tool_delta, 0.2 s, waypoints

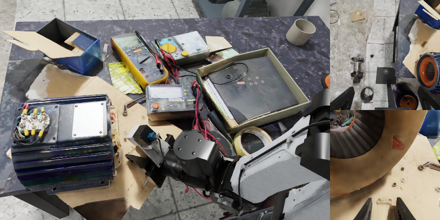R -3 526 205, -78 46 42, 45 -5 89, 36. L -386 252 145, -12 89 45, 97 0 25, 95. Camera 555, 11 85 52, 99 -13 0

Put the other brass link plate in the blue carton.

R490500508500495500501 L500500500
